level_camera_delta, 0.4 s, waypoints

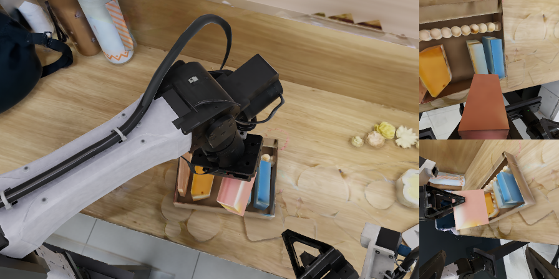R 139 512 25, -45 52 72, 48 83 -29, 92. L 50 529 156, 30 95 -9, 91 -31 -27, 34. Camera 704, 0 93 38, 100 0 0

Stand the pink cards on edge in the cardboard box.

R490520496498491502501 L486514524515487517466
